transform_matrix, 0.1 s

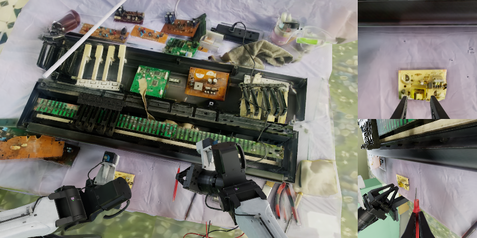R 274 -46 100, 7 74 -67, 3 -67 -74, 6. L 219 146 43, 48 3 -88, 4 -100 -1, 32. Camera 136 -75 828, 39 10 -92, 24 -97 0
right matrix: 0.997 0.030 0.068 0.274 -0.030 -0.674 0.738 -0.046 0.068 -0.738 -0.671 0.100; gripper: 0.006
left matrix: 0.876 0.035 0.482 0.219 0.025 -0.999 0.027 0.146 0.482 -0.012 -0.876 0.043; gripper: 0.032

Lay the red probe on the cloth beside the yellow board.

right matrix: 0.997 0.039 0.066 0.275 -0.023 -0.676 0.737 -0.019 0.073 -0.736 -0.673 0.107; gripper: 0.000
left matrix: 0.903 0.012 0.429 0.213 0.069 -0.991 -0.118 0.125 0.423 0.136 -0.896 0.104; gripper: 0.026
